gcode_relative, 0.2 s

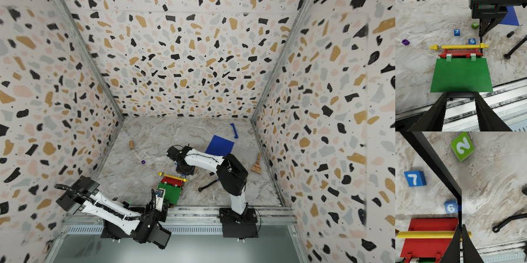R 216 -14 62, 9 -2 -100, -23 -97 0, 4. L 50 96 90, 74 -18 -64, -24 -97 0, 47. Camera -133 -52 872, 64 -3 -76, 0 -100 4

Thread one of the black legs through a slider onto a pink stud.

T1 G91 G1 X-0.1 Y0.8 Z0.8 A0.0 B-0.2 C0.0 S0.0
T2 G91 G1 X0.0 Y0.0 Z0.0 A0.0 B0.0 C0.0 S2.8
